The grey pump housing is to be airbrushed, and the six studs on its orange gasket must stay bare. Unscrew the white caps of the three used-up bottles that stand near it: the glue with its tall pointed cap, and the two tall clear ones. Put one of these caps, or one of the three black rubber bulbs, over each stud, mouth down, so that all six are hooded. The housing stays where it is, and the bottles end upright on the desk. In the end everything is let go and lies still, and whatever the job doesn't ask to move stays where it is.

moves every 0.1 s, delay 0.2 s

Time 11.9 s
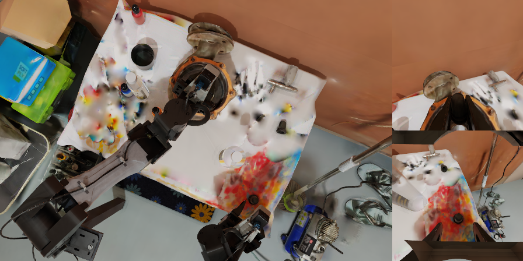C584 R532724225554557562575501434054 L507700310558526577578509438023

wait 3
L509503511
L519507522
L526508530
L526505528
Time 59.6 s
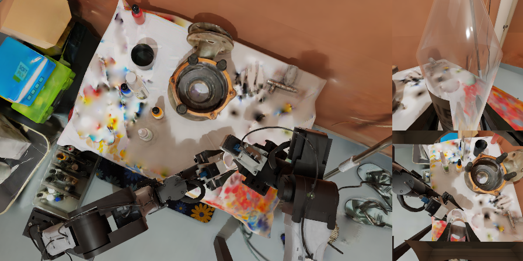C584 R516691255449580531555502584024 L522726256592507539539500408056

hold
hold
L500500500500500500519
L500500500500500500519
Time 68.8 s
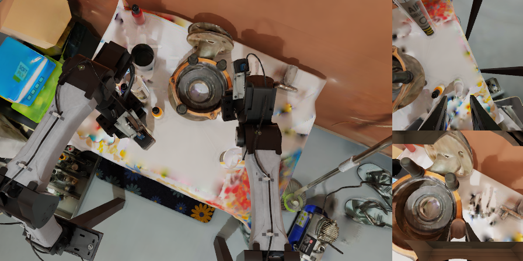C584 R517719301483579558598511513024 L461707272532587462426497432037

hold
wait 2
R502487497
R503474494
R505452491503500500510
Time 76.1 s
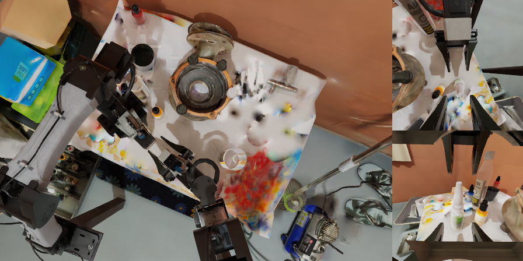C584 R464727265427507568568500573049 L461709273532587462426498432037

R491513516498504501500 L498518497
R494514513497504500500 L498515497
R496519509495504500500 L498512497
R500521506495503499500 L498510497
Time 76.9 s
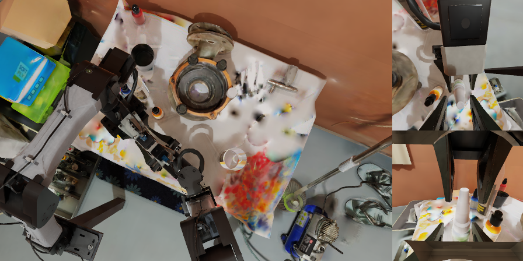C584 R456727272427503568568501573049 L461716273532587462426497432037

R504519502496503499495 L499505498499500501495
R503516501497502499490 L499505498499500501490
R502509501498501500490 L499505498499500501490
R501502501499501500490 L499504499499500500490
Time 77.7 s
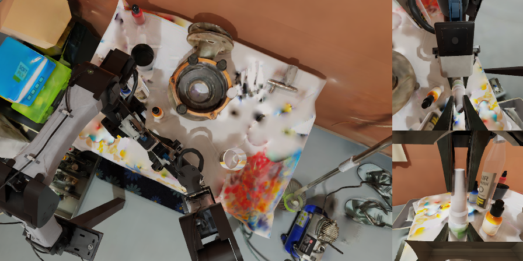C584 R457732272429507570570504571031 L461718272532587461426496432017

R500499500500500500495 L500500499500500500495
R500499500500500500495 L500500499500500500495
R500499500500500500505 L500499499500492500505
L500498500500484500500
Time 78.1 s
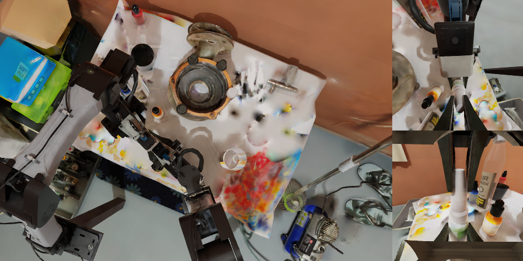C584 R457732272429507570570504571030 L461718272532587461426496432016

L500498499499477501500
L500497500498474501500
L500497500498472501500
L500497500498471501500
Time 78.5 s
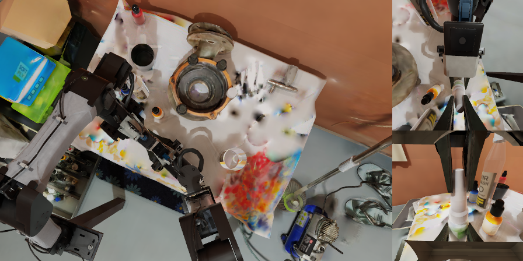C584 R457732272429507570570504571030 L461718272536587466434498425016

L500497500497470502500
L500496500497470502500
L500496500497470501500
L499496500498470501500
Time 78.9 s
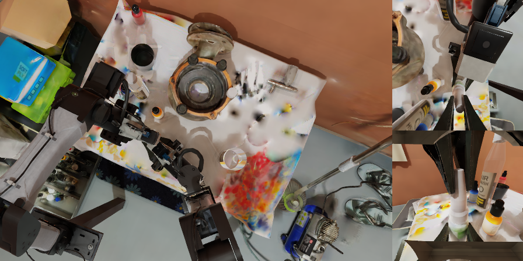C584 R457732272429507570570504571030 L461718273545587479459499409016

L498496501498470502500
L498496500498471503500
L498495500498471503500
L498495500499471503500
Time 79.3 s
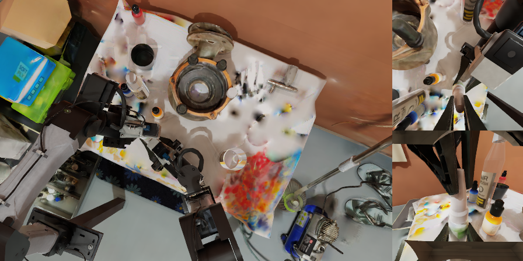C584 R457732272429507570570504571030 L461718273550586490484498401016

L497495500499470502500
L497495500499470502500
L497494500499470502500
L497494500499470502500
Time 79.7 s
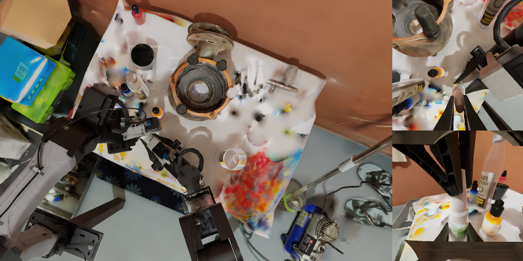C584 R457732272429507570570504571030 L461718273550587503510498401016

L497494500499469501500
L496494500499469501500
L496495500499469500500
L496495500500469500500
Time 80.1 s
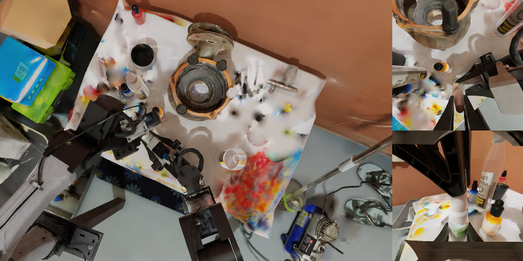C584 R457732272429507570570504571030 L461718274545587518540498408016

L496496500500469500500
L496497500500469500500
L495494500500477500500
L495491500500485500500
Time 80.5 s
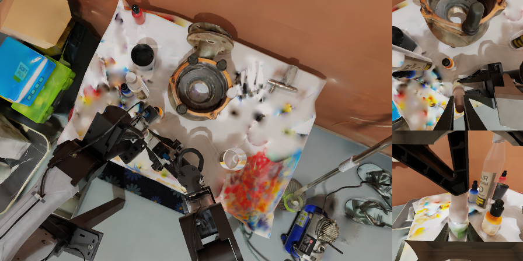C584 R457732272429507570570504571030 L461717274539588528561499421016

L496489499500491500500
L497486499501495500500
L498482500502496500500
L499481500502497499500
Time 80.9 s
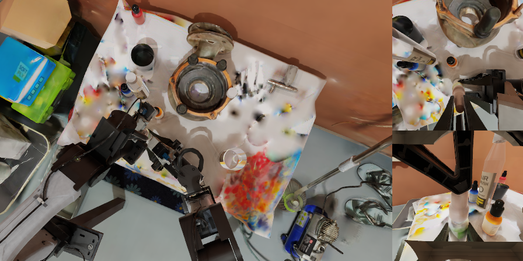C584 R457732272428507570570504571030 L460717274534588533574497432016

R503500501 L501481501503498499500
R503500501 L502481502503499498500
R502500501 L503481502504499498500
R502500501 L503482502504499498500
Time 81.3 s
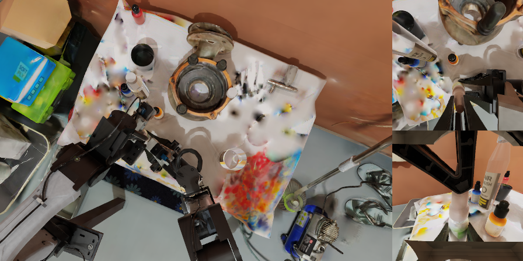C584 R456732271427507568569504573030 L459717273532589532575497434016

R502500501 L502482502504499498500
R502500501 L502482501503499498500
R502500501 L502484502503499498500
R502500501 L502488502503499498500
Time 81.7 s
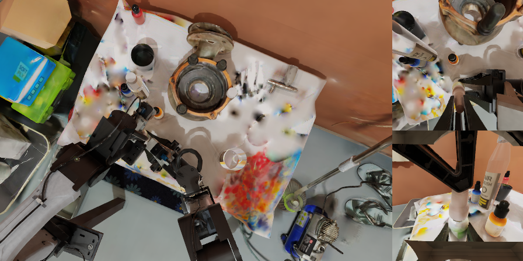C584 R456732271427507568569504573030 L459716273531589532575498434016

R502500501 L503493502
L502495503
L501496504
L501496504
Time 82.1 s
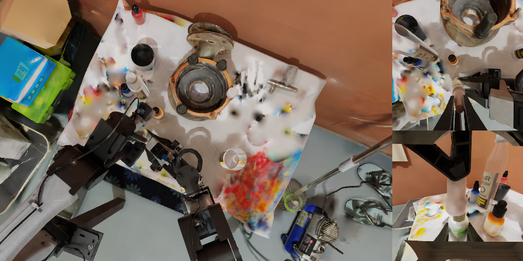C584 R456732272428507569570504572030 L459713273532589534575498434016

L501496503
L501497502
L501498502
hold
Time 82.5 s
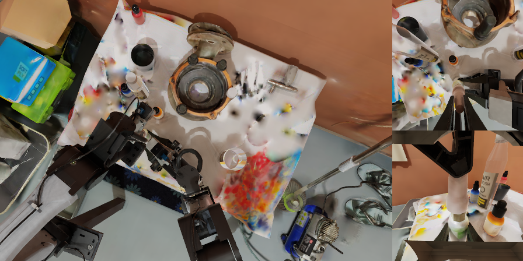C584 R456732272428507570570504571030 L460713273532588534576498435016

hold
hold
hold
R500500500500499500519
R500501500500500500519
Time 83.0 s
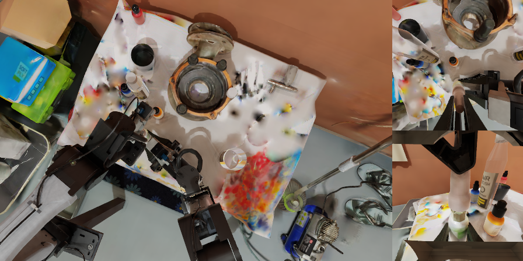C584 R456732272428507570570504571030 L460712273533588535576498435016

R500500500501500500511
hold
hold
hold
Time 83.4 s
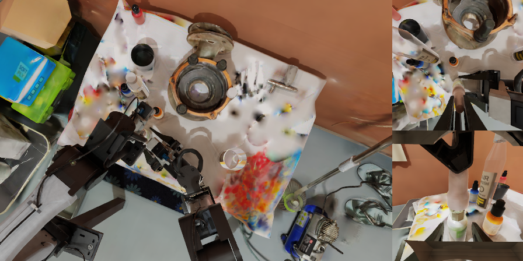C584 R457732272429507570570504571048 L460712273533588535576498435016

R507501492499499499500 L504491497500502501500
R515501484 L508481494501504501500
R519494477499502499500 L519477488501508501500
R517483476500504499500 L527478484501510502500
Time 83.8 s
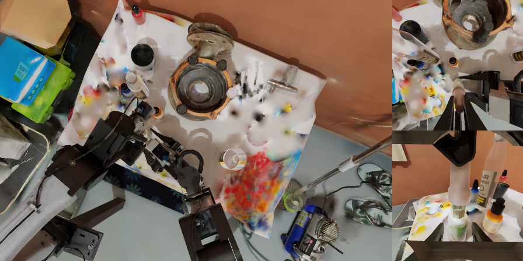C584 R458733270429508570570504571048 L460710273533588535575498434016

R512479478501505499500 L529482484501511502500
R499474480501506499510 L532488489501510503500
R488474480501508499510 L534495492499510505500
R480474480500508499505 L534499494499509506500
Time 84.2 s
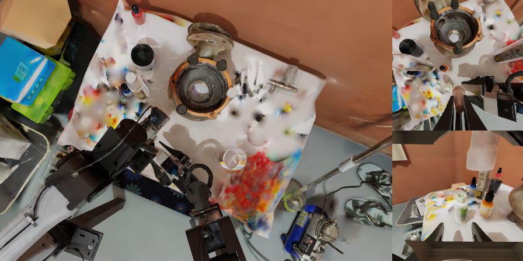C584 R464730262431510572572505569051 L470699269538586535568500427016

R473481485500508499500 L535499500499508505500
R471487491500510499500 L536499506500506505500
R471491494499510499500 L535500509500505505500
R475497506500512500500 L533504515499504505500
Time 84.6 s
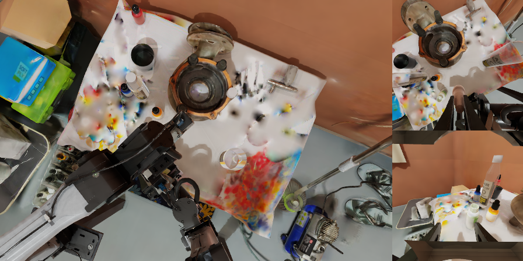C584 R456722255434511575575504566058 L482694268540586532561501421016

R479499518502513501500 L531506520499503505500
R481505523502513501500 L529508523499502505500
R487518518499512499500 L523513521499501505500
R491519514498510498500 L517515519499500504500
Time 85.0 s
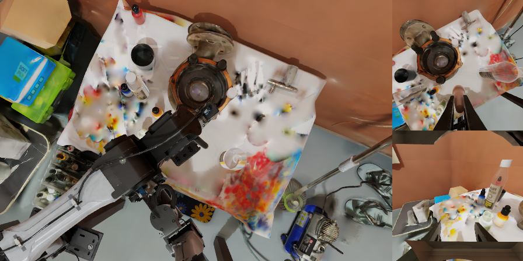C584 R448720256441510580581503559058 L494690274540586532559503420016

R493515512498508499500 L512516516499500505500
R493513510499506499500 L510516514498500505500
R493512507498505499500 L507517511498500505500
R493512503498503499500 L504520509498501505500
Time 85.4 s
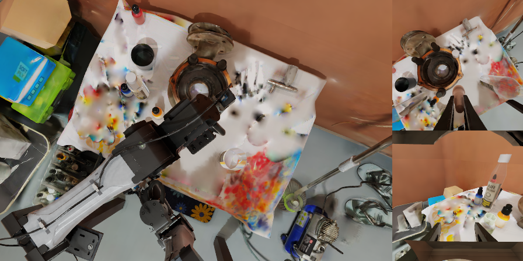C584 R446723260448510585585502552058 L501690280540585533560503420016

R493509502 L502522507498501505500
R493509501 L502522507498500505500
R493508501 L502523508498500504500
R493508500 L503522509498500504500
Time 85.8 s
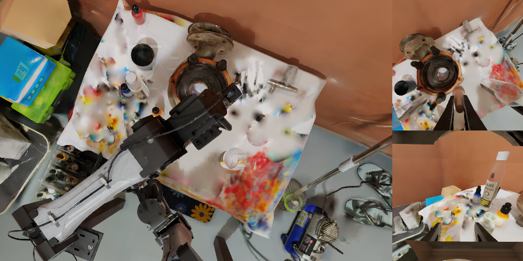C584 R446724261451511586587503549058 L504691282540585533559504420016

R495507499 L502522508498500504500
R497505500 L501520506498500504500
R499502501 L499518505498500504500
L499516505498500504500
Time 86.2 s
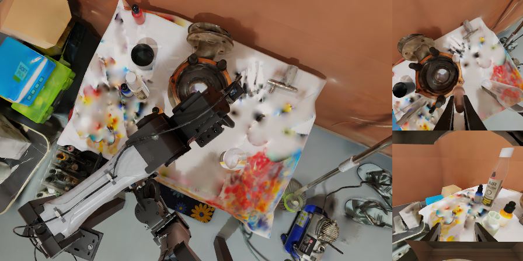C584 R444725261451511586587503549058 L505693283539586533560504420016

L499516505498500504500
L498517504498500504500
L497516502498501504500
L497511500499501503500
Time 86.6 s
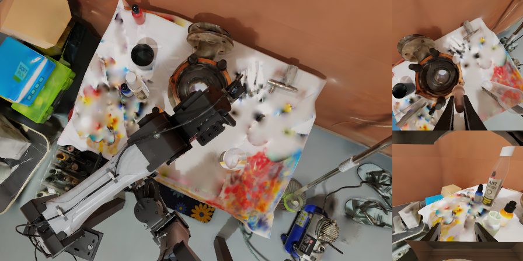C584 R444726262451512587587503549058 L506694284539586533560504420016

L498507499
L498506499
L498506499
L498506498
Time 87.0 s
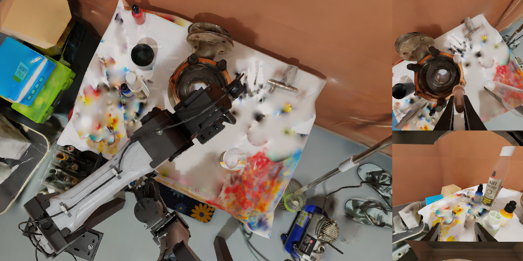C584 R444726262451512587587503549058 L505696285538587533559505420016

L499505499
L499503499
hold
hold
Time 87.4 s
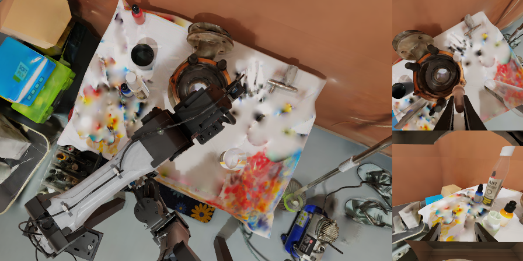C584 R444726262451512587587503549058 L505697285537587532559505419016

L501498500
L501498500
L501498500
L501498500
L501498500
L501498500
L501498500
L501498500
L501498500
hold
L505501499
L509504498
L511507498
L510505499
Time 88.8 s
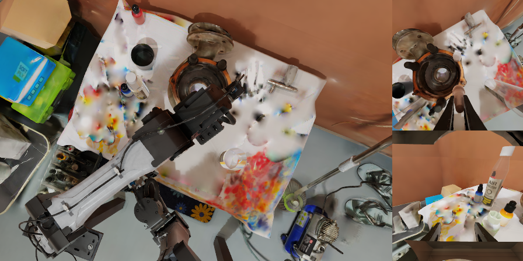C584 R444726262451512587587503549058 L505698285536588532559505419016

L509504498
L508503498
L507505498
L504508496
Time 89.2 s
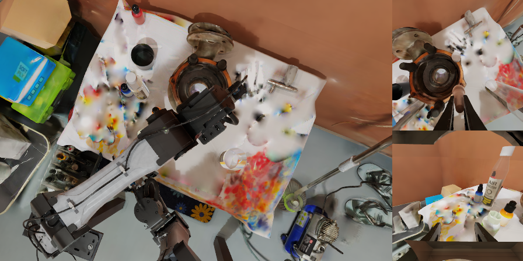C584 R444726262451512587587503549058 L506700285535588532559505420016

L502511495
L501512495
L501510495
L501507495
